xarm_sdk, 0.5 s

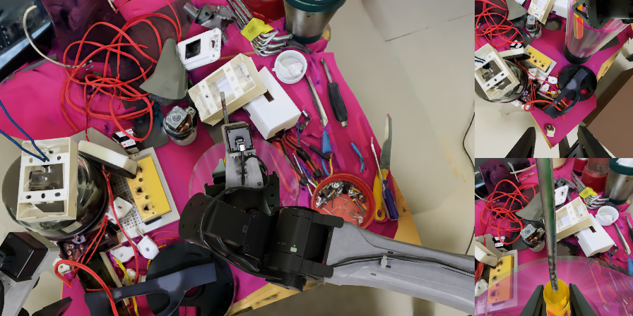R 347 11 201, 81 2 -58, -1 -100 -6, 27. L 200 255 335, 39 -40 -83, -71 -71 1, 44. Camera 142 48 863, 31 -7 -95, -21 -98 0
right.set_servo_cartesian([347.1, 11.1, 201.5, -174.5, -54.2, -5.2])
right.set_gripper_position(249)
left.set_servo_cartesian([199.9, 255.2, 334.6, 179.3, -34.1, -44.7])
left.set_gripper_position(409)

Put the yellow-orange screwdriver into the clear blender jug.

right.set_servo_cartesian([347.6, 4.1, 200.5, -178.4, -55.6, -2.5])
right.set_gripper_position(0)
left.set_servo_cartesian([199.9, 255.2, 334.6, 179.2, -34.0, -44.7])
left.set_gripper_position(415)
